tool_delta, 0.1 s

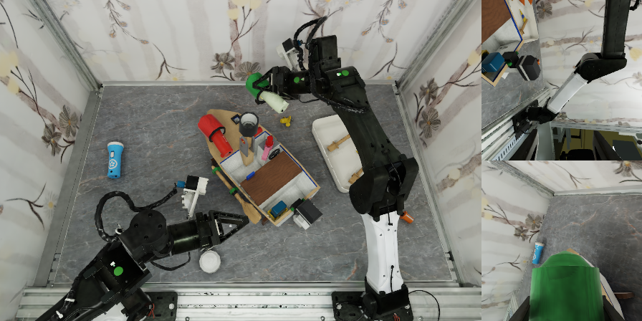R 59 623 536, -84 47 29, 55 75 36, 56. L -4 590 151, 94 17 28, 21 -97 -10, 54. Camera 858, 0 89 45, 100 0 0

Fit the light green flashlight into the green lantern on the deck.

R486520534499494492460 L500500500500500500501
